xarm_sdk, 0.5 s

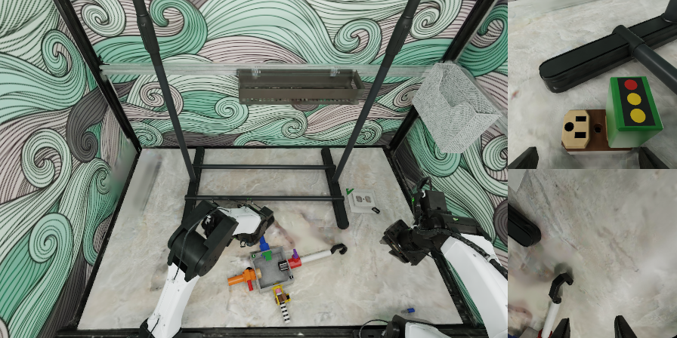R 228 -323 142, 24 8 -97, -79 -57 -24, 31. L 356 204 26, 44 75 -49, 86 -51 0, 76. Camera -52 74 844, 63 -1 -78, -1 -100 1
right.set_servo_cartesian([227.6, -323.0, 142.4, -165.8, -4.5, -55.3])
right.set_gripper_position(273)
left.set_servo_cartesian([356.5, 203.5, 26.2, -179.9, -60.4, 59.3])
left.set_gripper_position(664)

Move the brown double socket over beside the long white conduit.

right.set_servo_cartesian([227.2, -323.0, 142.3, -165.9, -4.4, -55.4])
right.set_gripper_position(278)
left.set_servo_cartesian([372.4, 217.3, 15.7, -182.5, -60.7, 61.6])
left.set_gripper_position(667)
